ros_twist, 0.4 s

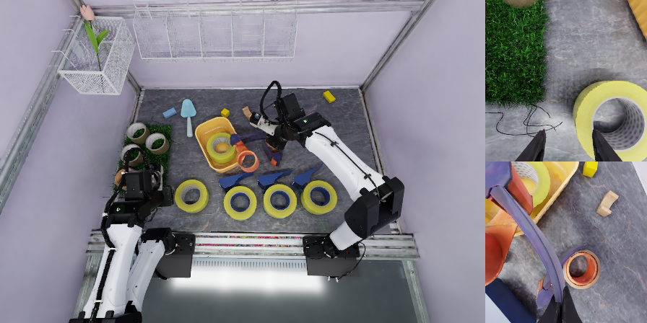R 378 -75 170, 35 34 -87, 88 -43 19, 3. L 181 307 102, 44 0 -90, 6 -100 3, 46. Camera 0 0 851, 38 3 -93, 2 -100 -3

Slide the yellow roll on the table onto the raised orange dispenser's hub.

right_twist: {linear: {x: 0.000, y: 0.000, z: 0.000}, angular: {x: 0.00, y: 0.00, z: 0.00}}
right_gripper: {position: 0.000}
left_twist: {linear: {x: -0.007, y: -0.040, z: -0.003}, angular: {x: -0.02, y: 0.08, z: 0.00}}
left_gripper: {position: 0.046}
